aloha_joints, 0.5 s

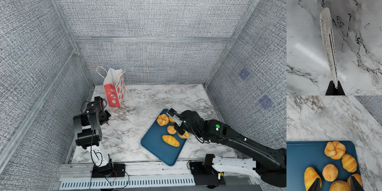R joints 57 61 63 -49 21 -4, 210 -92 254, 64 34 -69, 68 -67 31, 39. L joints 13 104 67 -50 2 -31, 320 372 38, 6 -2 -100, 69 -72 6, 5. Camera -116 104 881, 64 -2 -77, -3 -100 1
[0.228, 1.817, 1.169, -0.879, 0.037, -0.534, 0.06, 0.998, 1.067, 1.105, -0.859, 0.362, -0.077, 0.42]

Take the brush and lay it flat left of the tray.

[0.235, 1.841, 1.137, -0.889, 0.003, -0.501, 0.00, 0.998, 1.067, 1.105, -0.859, 0.362, -0.077, 0.42]
